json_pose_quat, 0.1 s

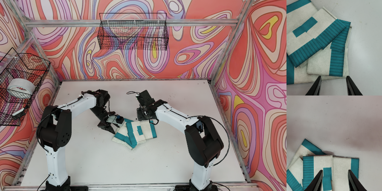R 377 -60 105, 45 21 -87, 22 -97 -12, 41. L 307 98 70, -29 -50 -82, -91 41 8, 41. Camera -123 -55 887, 63 0 -77, -1 -100 0
{"right": {"position": [0.377, -0.060, 0.105], "rotation": [0.084, -0.962, -0.095, -0.240], "gripper": 0.041}, "left": {"position": [0.307, 0.098, 0.070], "rotation": [0.271, 0.529, -0.793, 0.131], "gripper": 0.041}}

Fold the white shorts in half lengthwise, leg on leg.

{"right": {"rotation": [0.084, -0.963, -0.094, -0.240], "gripper": 0.040}, "left": {"position": [0.296, 0.100, 0.071], "rotation": [0.291, 0.524, -0.793, 0.109], "gripper": 0.040}}
